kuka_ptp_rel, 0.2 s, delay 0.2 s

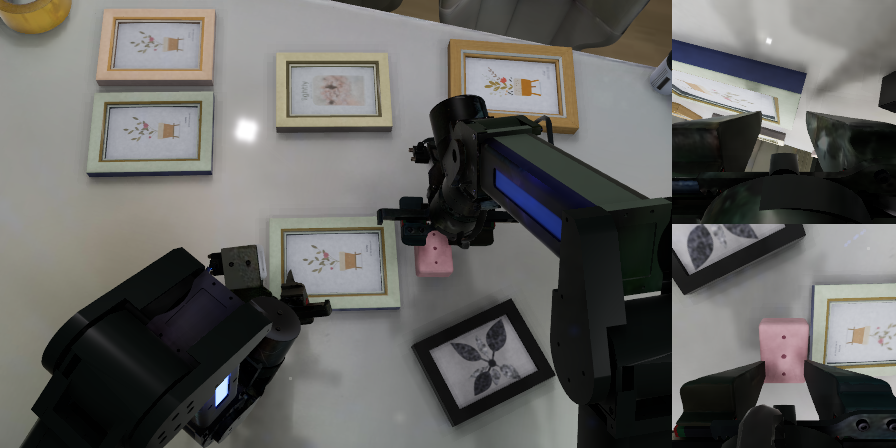R joints 8 141 94 -42 -3 8, 424 -165 71, -1 6 -100, -4 100 6, 35. L joints -41 150 50 59 -22 -39, 378 38 26, 77 -13 -63, -6 96 -27, 39. Camera 153 -13 846, 35 -3 -94, 2 -100 4

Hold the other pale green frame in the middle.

R: GRIP(23.9)
L: PTP_REL {A1 0.01, A2 0.88, A3 0.32, A4 0.90, A5 0.05, A6 0.00}
L: GRIP(0.0)
